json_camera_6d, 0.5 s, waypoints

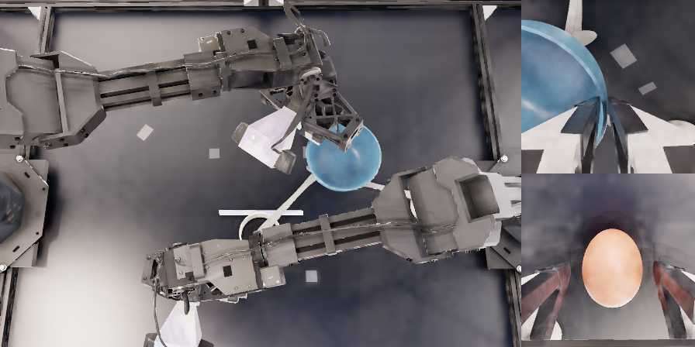R -94 173 767, 2 28 96, -99 -12 5, 59. L 85 -61 753, 15 35 93, -78 -53 33, 5. Camera 810, -1 -28 -96
{"right": {"position": [-0.094, 0.173, 0.767], "rotation": [-0.126, 0.954, -0.274, -0.992, -0.116, 0.054], "gripper": 0.059}, "left": {"position": [0.085, -0.061, 0.753], "rotation": [-0.602, 0.775, -0.191, -0.784, -0.529, 0.326], "gripper": 0.005}}

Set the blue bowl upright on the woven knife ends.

{"right": {"position": [-0.094, 0.173, 0.767], "rotation": [-0.126, 0.954, -0.274, -0.992, -0.116, 0.054], "gripper": 0.058}, "left": {"position": [0.083, -0.059, 0.755], "rotation": [-0.607, 0.770, -0.195, -0.782, -0.534, 0.322], "gripper": 0.000}}
